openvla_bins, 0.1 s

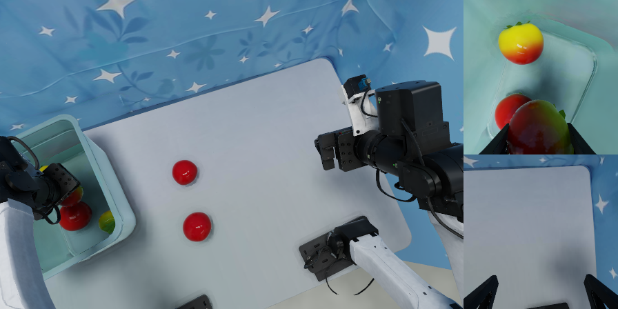R 217 -34 537, -13 -22 97, 96 -27 7, 94. L -395 82 630, -23 10 97, 66 -71 23, 56. Camera 754, 0 -26 -96

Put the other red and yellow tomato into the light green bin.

128 128 128 128 128 128 254 123 129 143 129 128 127 41
